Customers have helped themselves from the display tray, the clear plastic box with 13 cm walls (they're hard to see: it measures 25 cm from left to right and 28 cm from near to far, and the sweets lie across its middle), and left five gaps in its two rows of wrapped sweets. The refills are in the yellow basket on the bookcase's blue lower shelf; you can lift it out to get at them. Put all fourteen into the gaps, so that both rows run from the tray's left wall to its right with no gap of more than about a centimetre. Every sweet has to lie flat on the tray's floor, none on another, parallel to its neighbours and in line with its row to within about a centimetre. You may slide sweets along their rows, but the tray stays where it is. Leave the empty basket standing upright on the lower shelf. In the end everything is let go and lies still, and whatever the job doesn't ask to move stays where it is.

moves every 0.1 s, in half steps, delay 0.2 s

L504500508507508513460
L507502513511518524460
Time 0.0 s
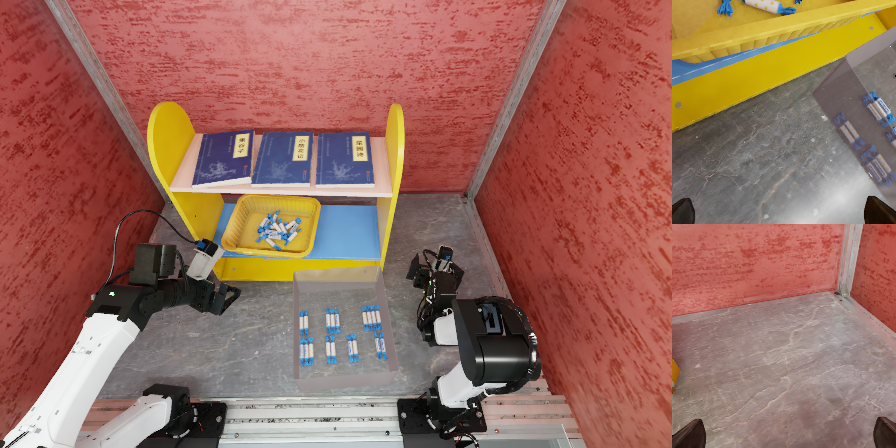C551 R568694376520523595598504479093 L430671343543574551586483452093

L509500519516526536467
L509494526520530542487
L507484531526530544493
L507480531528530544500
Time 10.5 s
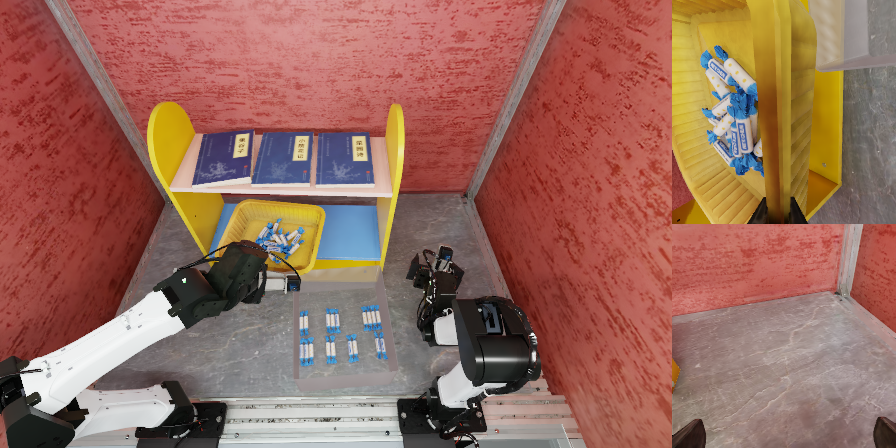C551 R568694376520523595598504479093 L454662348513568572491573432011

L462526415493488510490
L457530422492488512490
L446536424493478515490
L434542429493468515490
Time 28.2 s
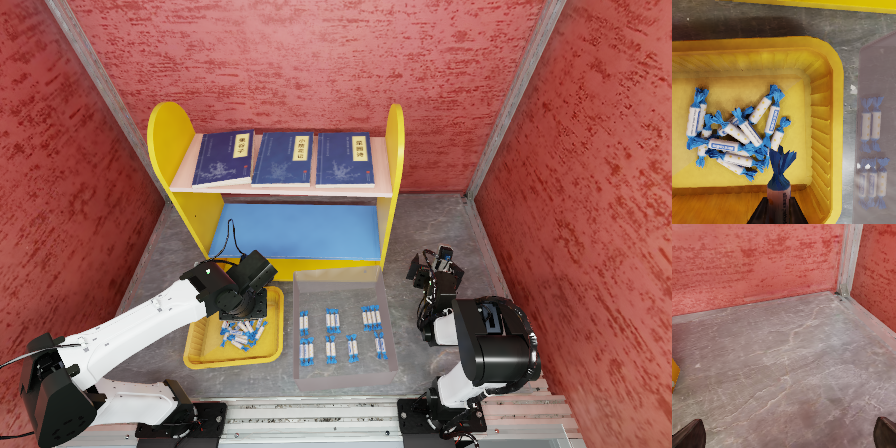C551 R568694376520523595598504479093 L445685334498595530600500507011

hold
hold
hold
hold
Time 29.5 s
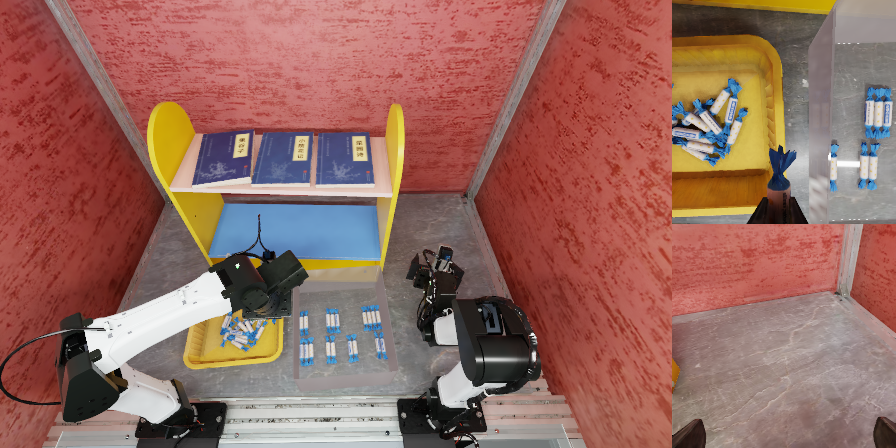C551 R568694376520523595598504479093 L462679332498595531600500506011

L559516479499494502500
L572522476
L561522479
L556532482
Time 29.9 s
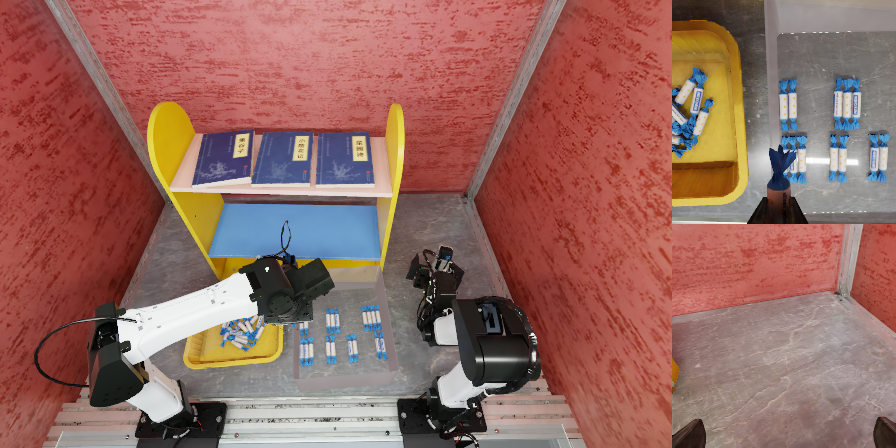C551 R568694376520523595598504479093 L474680329498595530600500507011

L553542483
L564552484
L557546484
L557550486
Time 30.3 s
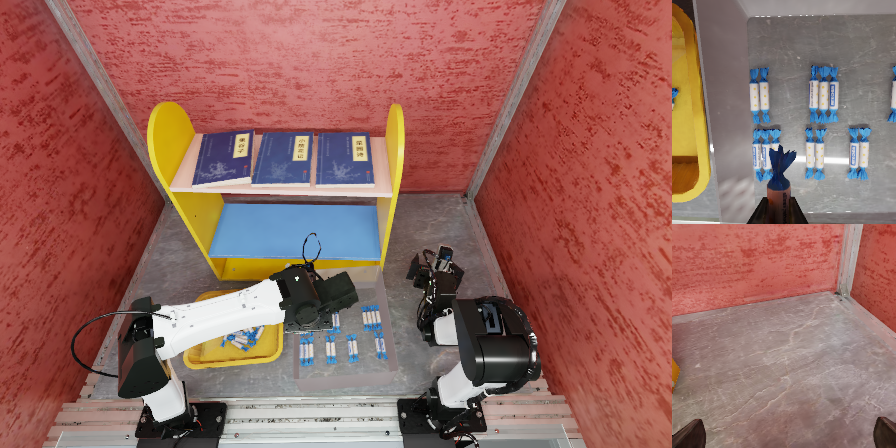C551 R568694376520523595598504479093 L483685327496595530600502507011

L556552488
L558560489
L554556488
L538554491
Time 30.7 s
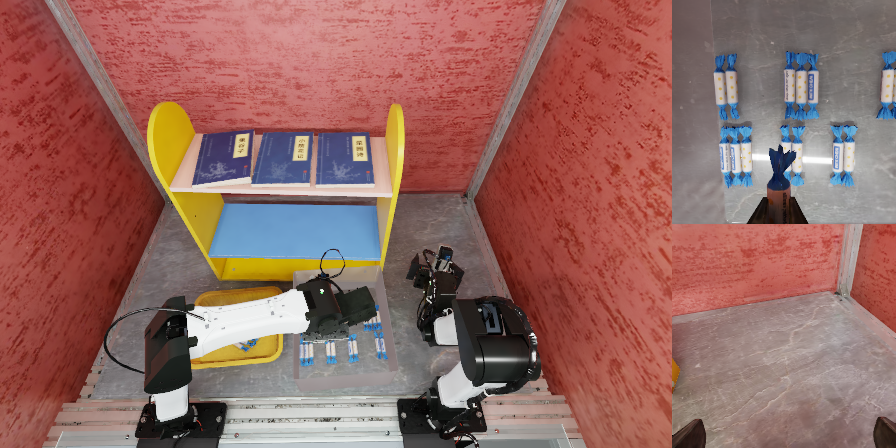C551 R568694376520523595598504479093 L491693325496595529600502508011

L527544494
L518540495
L510542495
L503546490
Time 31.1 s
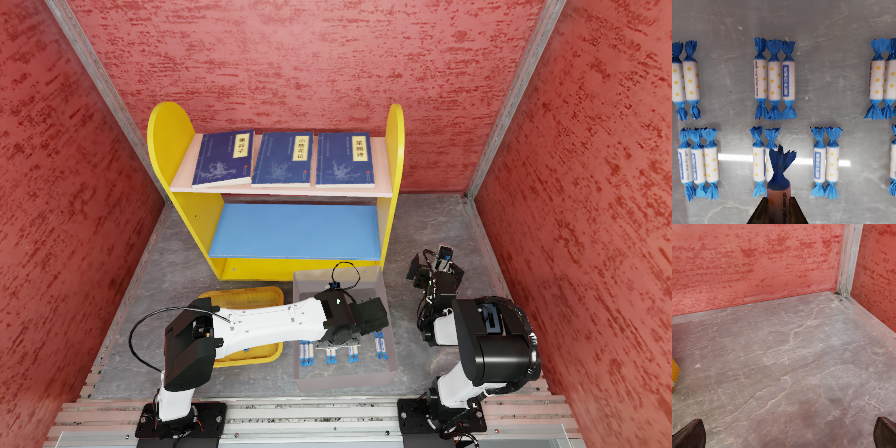C551 R568694376520523595598504479093 L498700324497595530600500508011

L499544489496500505500
L497540489496500505500
L497538489
L497540489
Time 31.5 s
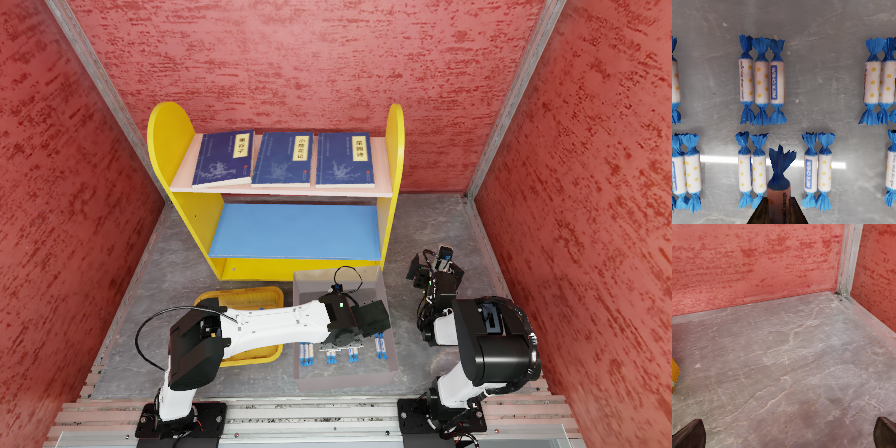C551 R568694376520523595598504479093 L499704324498595530600499509011

L496540486498502506500
L494534486498502506500
L492528487498502506500
L492522487498502506500
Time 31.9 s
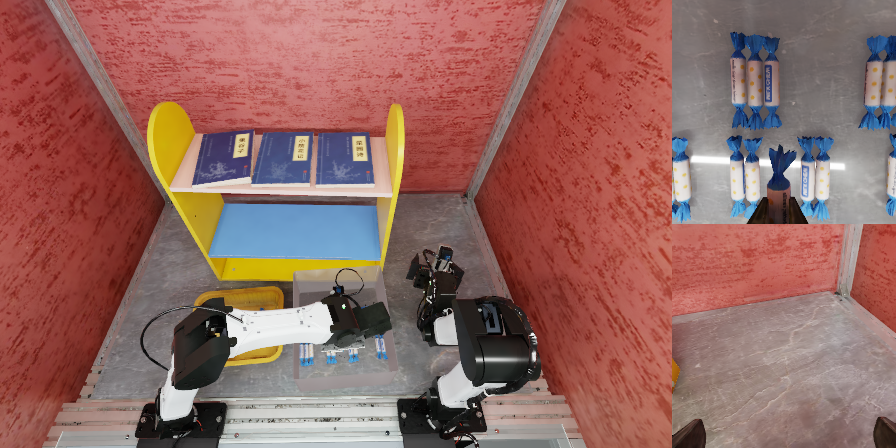C551 R568694376520523595598504479093 L500706324498595530600499509011

L489522488498502506500
L489522488496502505500
L490518491496500505500
L495510494
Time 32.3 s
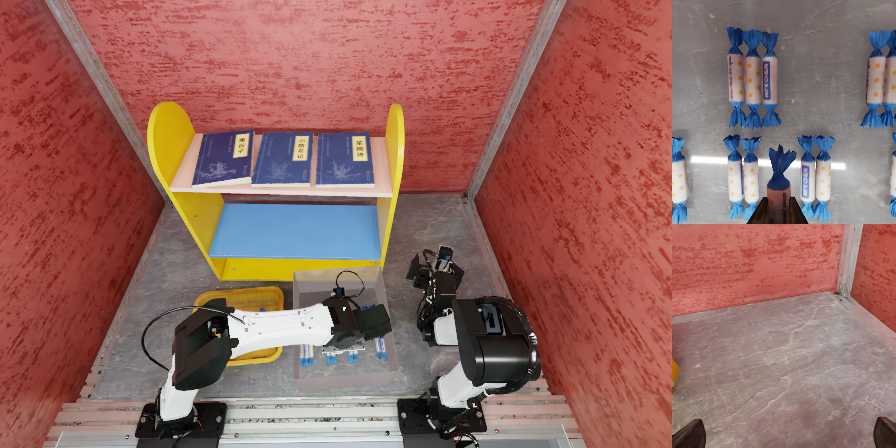C551 R568694376520523595598504479093 L500707324498595530600499508011

L499506496
L499502496
hold
hold
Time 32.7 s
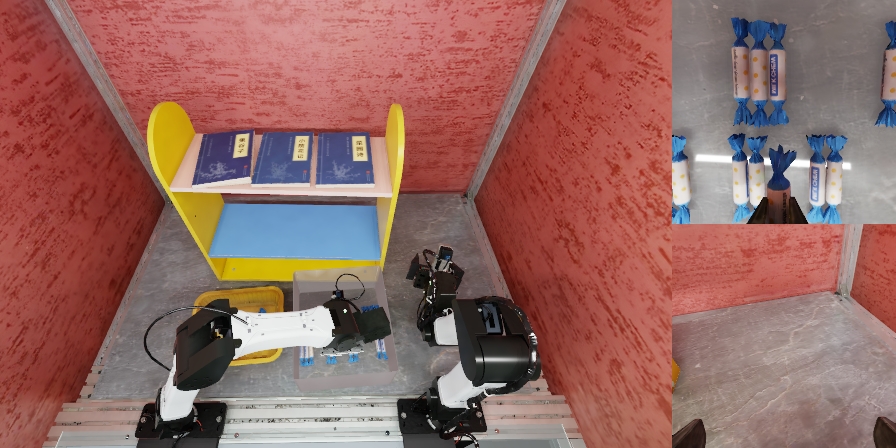C551 R568694376520523595598504479093 L499709323496595530600501509011

hold
L497514495
L498524493500500500500
L499528491
L504520495
L507514498
L506512500503500497500
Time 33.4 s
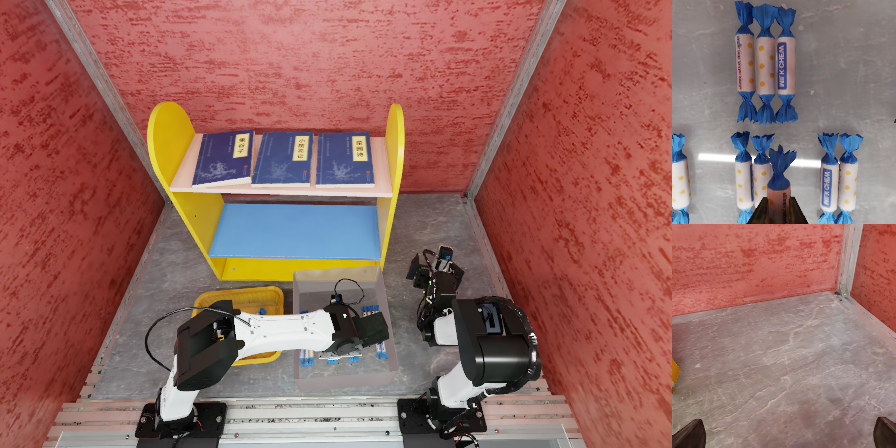C551 R568694376520523595598504479093 L498713322495596529600503508011

L505516497
L503518497
L503518499503500497500
L504514501
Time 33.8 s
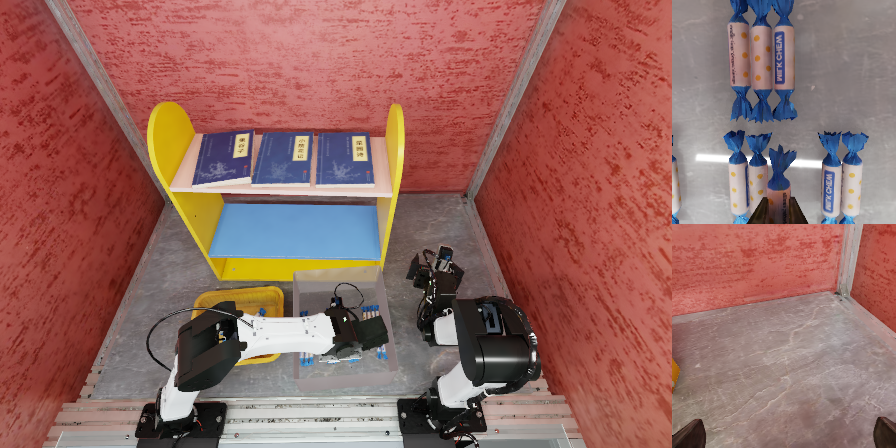C551 R568694376520523595598504479093 L498715321496595529600502508011

L503508503
L507500504
L505498504
L503498505
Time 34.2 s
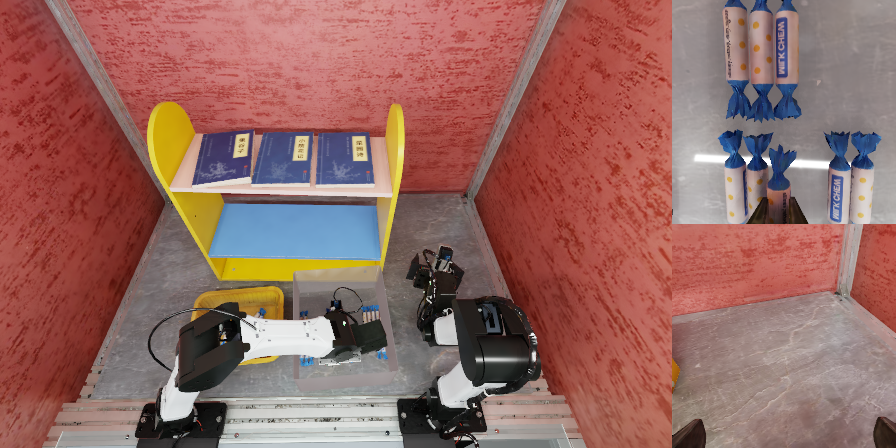C551 R568694376520523595598504479093 L498717320496595530600501508011

L503498505
L501498503
hold
hold
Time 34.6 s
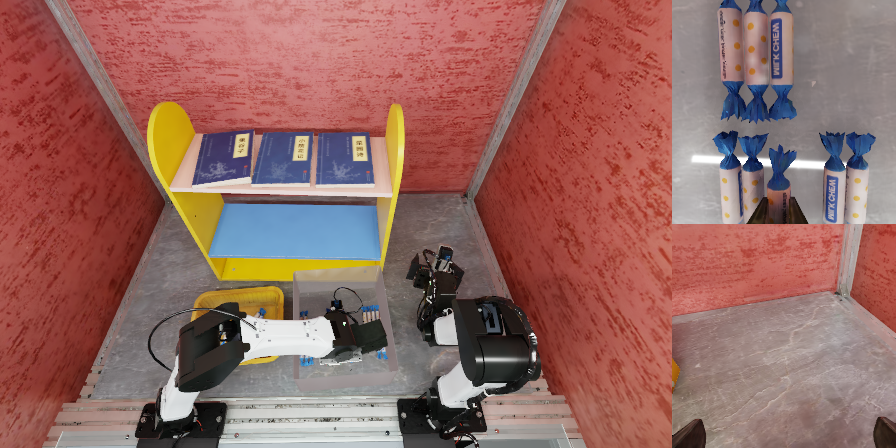C551 R568694376520523595598504479093 L499717321497595530600500508011

hold
hold
hold
hold
hold
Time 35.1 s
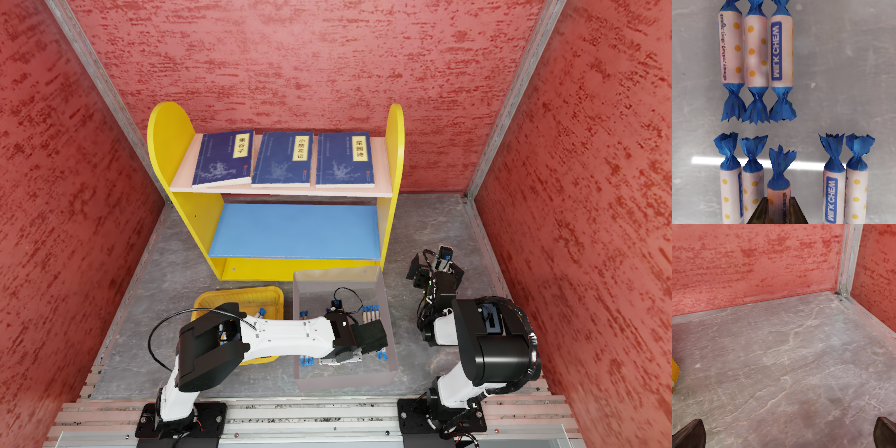C551 R568694376520523595598504479093 L499717321497595531600500508011

L502496501501500498514
L502492501501500498510
L504474501502500492505
L504456501504500489500
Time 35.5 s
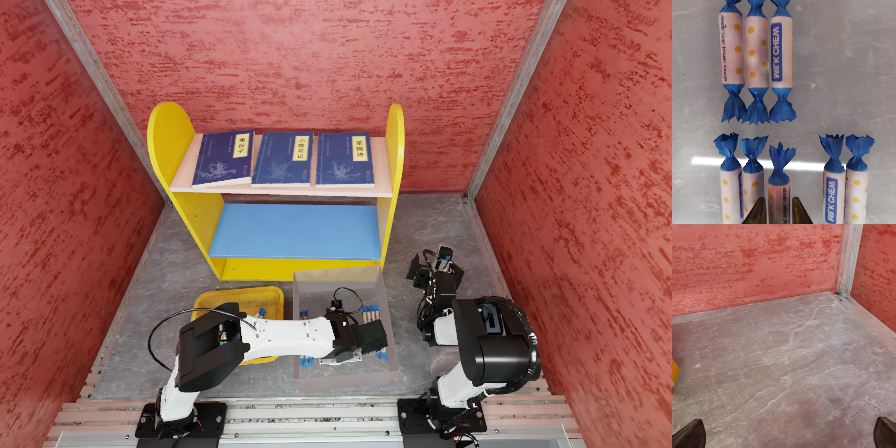C551 R568694376520523595598504479093 L499717321497595531600500508019

L495418503503502490500
L488380505503504490500
L468350509502508492500
L454338513502510494500
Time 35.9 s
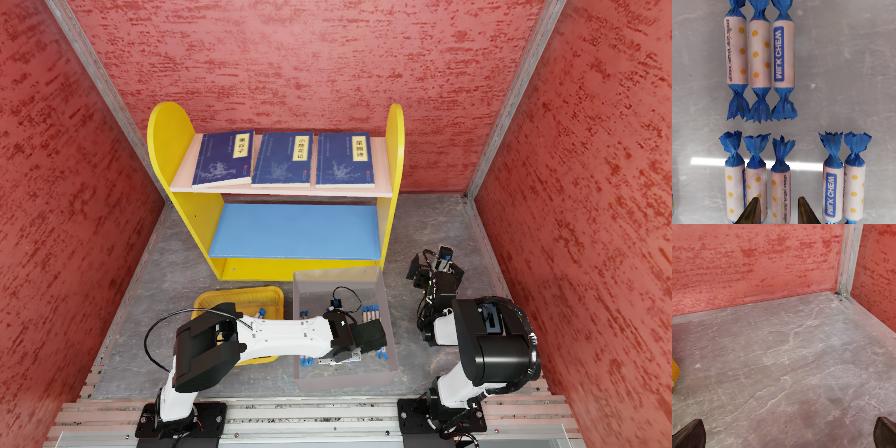C551 R568694376520523595598504479093 L498714321498595531600499508021

L426348517500514500500
L406364521499514504500
L398400518498516506500
L399426515496516505500
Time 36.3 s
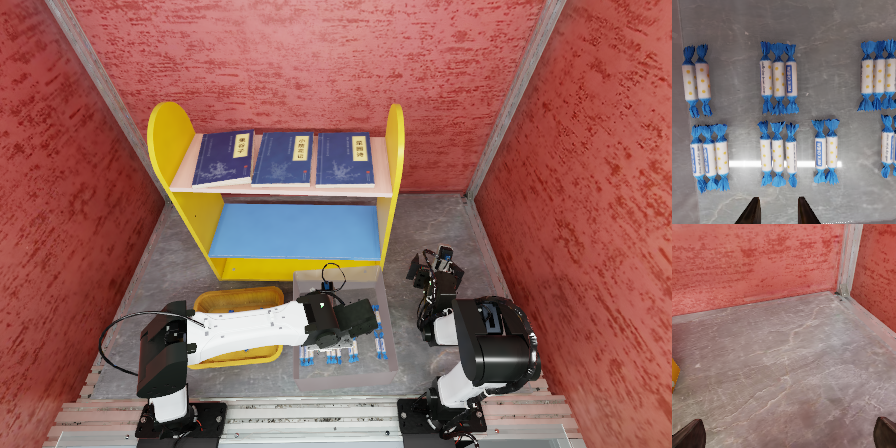C551 R568694376520523595598504479093 L492693323503594533600495505021

L403448509496516505500
L401470509494516506500
L405482508494516505500
L407486509493516502500
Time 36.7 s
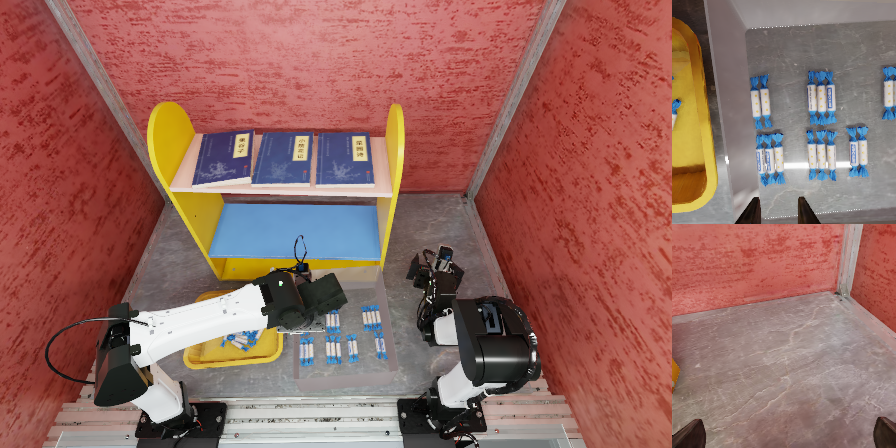C551 R568694376520523595598504479093 L478682327502594534600497501021

L411490510494518498500
L415492511497518497500
L417496512497518497500
L425502512499518496500
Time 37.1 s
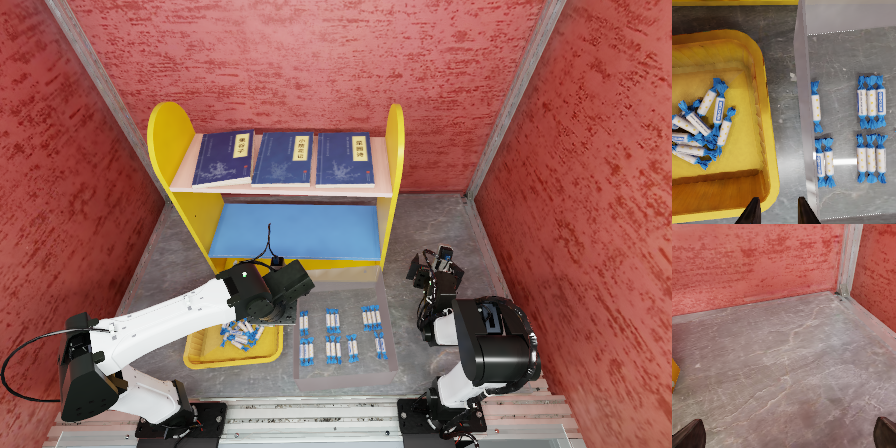C551 R568694376520523595598504479093 L461681330499595532600501499021

L428510515500520494500
L430516516500520494500
L436520518500520492500
L442524519503522490500
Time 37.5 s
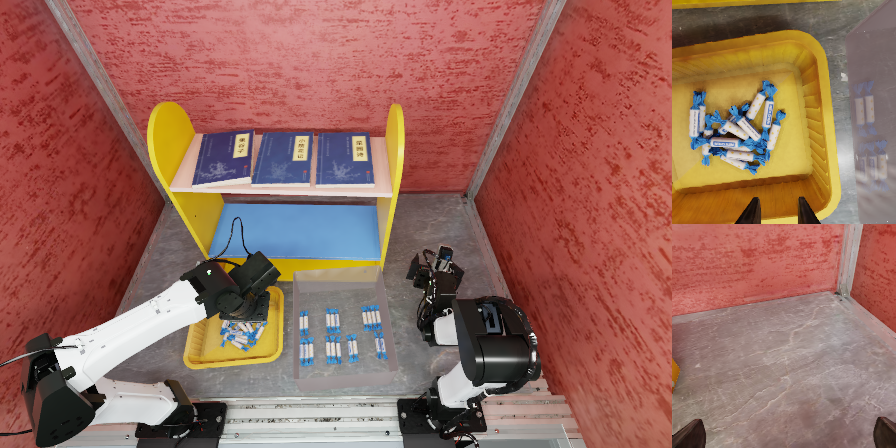C551 R568694376520523595598504479093 L445684332498595530600503496021

L445528521505522491500
L447532523505524491500
L452530525507524492500
L460528527507522490500
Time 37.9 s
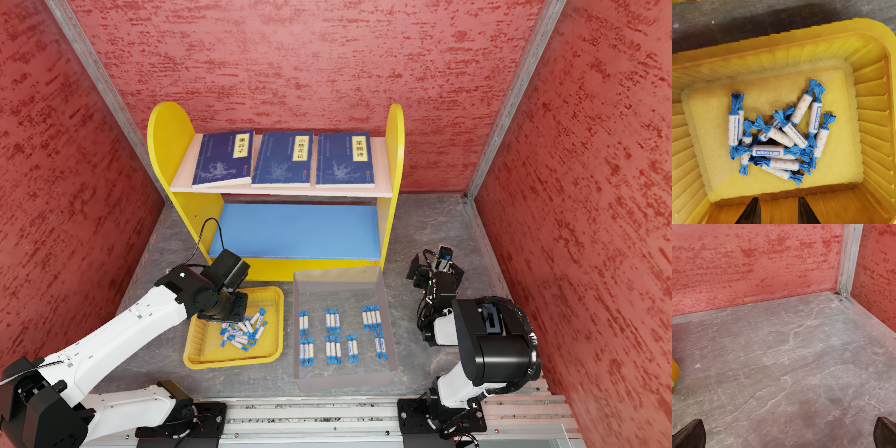C551 R568694376520523595598504479093 L431690334498596527600504493021

L476518524509522490500
L488516524512520489500
L497514522512518489500
L500514521511514491500
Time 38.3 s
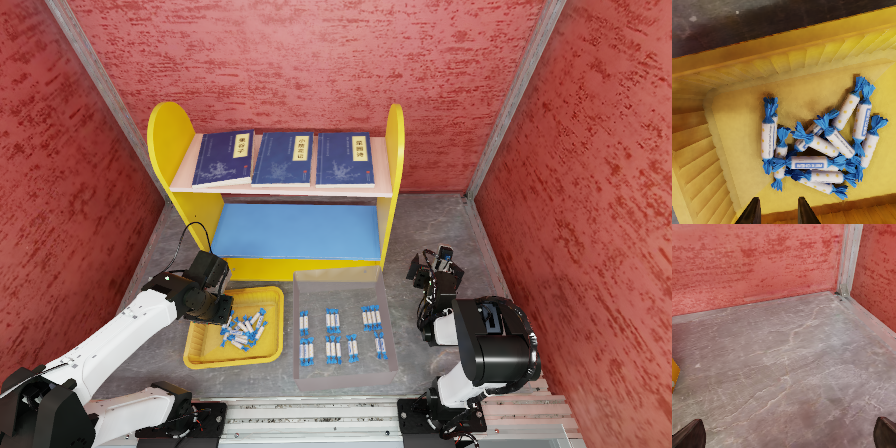C551 R568694376520523595598504479093 L422697336499597525599504489021

L502510521511512491500
L504508520511510491500
L503506518511508493500
L503506518509506492500
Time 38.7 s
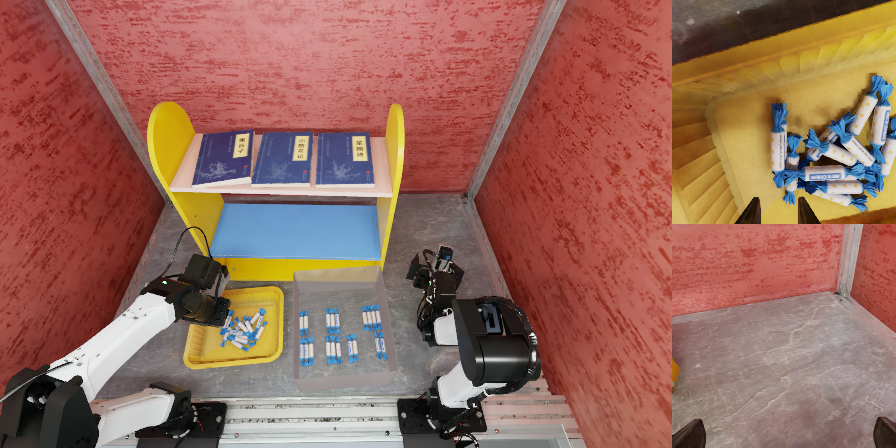C551 R568694376520523595598504479093 L419701337501597526599504485021

L503506518509506492500
L503506518509506492500
L504504514507506492500
L508500515507506492500
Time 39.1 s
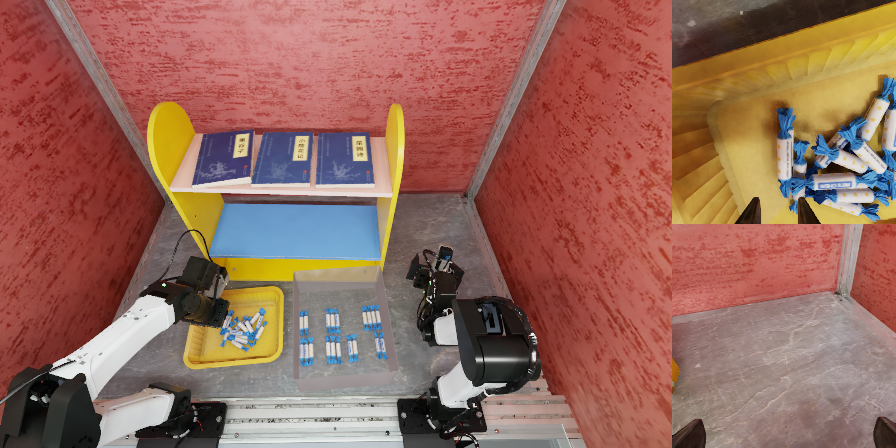C551 R568694376520523595598504479093 L418703337501596527599504484021

L510496514507506492500
L510496514507504492500
L509494511506504494500
L509494511506504494500
